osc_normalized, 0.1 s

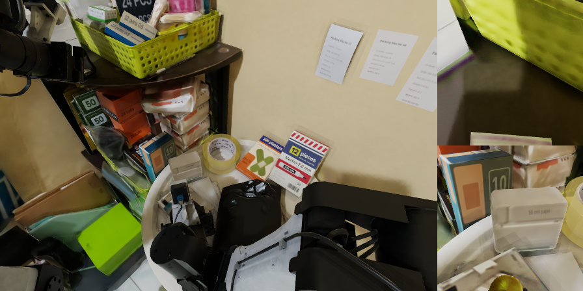R 233 121 57, 91 35 -24, 36 -93 1, 17. L 400 364 283, 78 -2 -63, -3 -100 -1, 74. Camera -28 12 534, 68 7 -73, 9 -100 -1

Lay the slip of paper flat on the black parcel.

[-0.003, 0.000, 0.008, 0.000, 0.000, 0.000, 0.71, 0.000, 0.000, 0.000, 0.009, -0.006, 0.001, -0.57]
